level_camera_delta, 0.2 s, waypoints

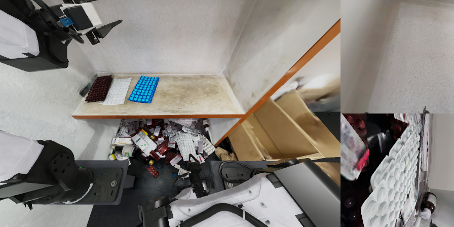R 116 649 122, -8 39 92, 10 -91 40, 58. L -155 49 375, 87 -11 49, 16 98 -8, 41. Camera 688, -1 81 58, 100 1 0

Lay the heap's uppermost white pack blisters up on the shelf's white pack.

R493499508504504501501 L500500500500500500501
